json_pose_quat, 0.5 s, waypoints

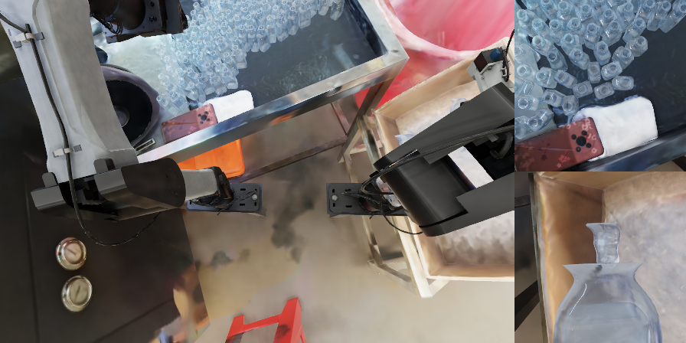R 162 -367 113, 32 2 -95, 17 -98 4, 39. L 279 234 321, 47 -2 -88, 1 -100 2, 92. Camera -74 -16 669, 21 17 -96, 3 -99 -17
{"right": {"position": [0.162, -0.367, 0.113], "rotation": [0.004, 0.983, 0.087, 0.161], "gripper": 0.039}, "left": {"position": [0.279, 0.234, 0.321], "rotation": [0.010, 0.970, 0.010, 0.244], "gripper": 0.092}}

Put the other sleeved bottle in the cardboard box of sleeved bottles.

{"right": {"position": [0.101, -0.393, 0.075], "rotation": [-0.022, 0.980, 0.108, 0.166], "gripper": 0.025}, "left": {"rotation": [0.010, 0.969, 0.010, 0.245]}}
